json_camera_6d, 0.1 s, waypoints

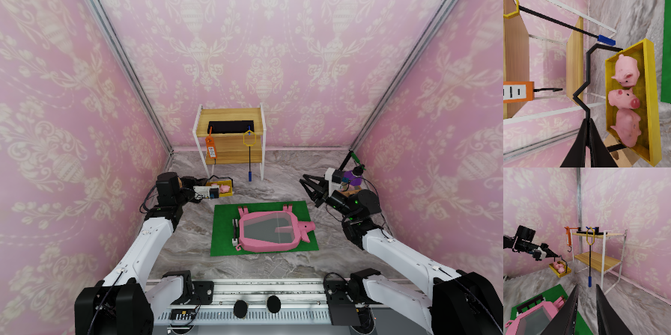R 190 44 618, -78 -55 30, 62 -60 51, 25. L -197 55 718, 36 -37 86, 3 92 38, 6. Camera 797, 0 -63 -77
{"right": {"position": [0.190, 0.044, 0.618], "rotation": [0.101, -0.580, -0.808, 0.617, -0.601, 0.508], "gripper": 0.025}, "left": {"position": [-0.197, 0.055, 0.718], "rotation": [0.933, 0.111, -0.342, 0.029, 0.924, 0.381], "gripper": 0.006}}

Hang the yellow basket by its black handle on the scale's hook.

{"right": {"position": [0.190, 0.043, 0.618], "rotation": [0.099, -0.581, -0.808, 0.617, -0.601, 0.508], "gripper": 0.025}, "left": {"position": [-0.198, 0.024, 0.706], "rotation": [0.930, 0.144, -0.338, 0.030, 0.887, 0.461], "gripper": 0.000}}
